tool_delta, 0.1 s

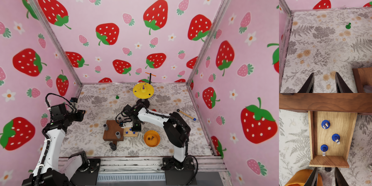R -33 821 340, -9 100 -1, -1 0 100, 31. L -407 693 409, 6 66 75, 100 0 -8, 37. Camera 898, -1 77 64, 100 1 0

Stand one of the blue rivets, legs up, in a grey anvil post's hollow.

R536501499499512502497 L500500500500500500501
